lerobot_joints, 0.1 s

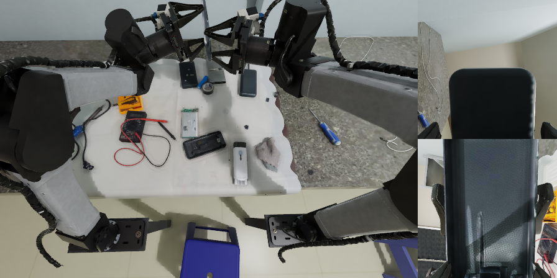R joints 15 99 69 22 -55 72, 420 -21 283, 33 94 -8, 16 -14 -98, 67. L joints -16 118 78 57 52 -97, 482 1 289, 35 -92 18, -17 12 98, 86. Camera 42 -6 552, 42 -1 -91, -2 -100 0
{"right_j1.pos": 15.5, "right_j2.pos": 99.3, "right_j3.pos": 68.8, "right_j4.pos": 22.4, "right_j5.pos": -54.9, "right_j6.pos": 72.3, "right_grip.pos": 72, "left_j1.pos": -16.2, "left_j2.pos": 118.3, "left_j3.pos": 78.0, "left_j4.pos": 57.2, "left_j5.pos": 52.0, "left_j6.pos": -97.1, "left_grip.pos": 92}

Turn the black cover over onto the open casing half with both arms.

{"right_j1.pos": 15.5, "right_j2.pos": 99.4, "right_j3.pos": 68.8, "right_j4.pos": 22.4, "right_j5.pos": -54.9, "right_j6.pos": 72.3, "right_grip.pos": 66, "left_j1.pos": -16.2, "left_j2.pos": 118.3, "left_j3.pos": 78.0, "left_j4.pos": 57.1, "left_j5.pos": 52.0, "left_j6.pos": -97.1, "left_grip.pos": 86}
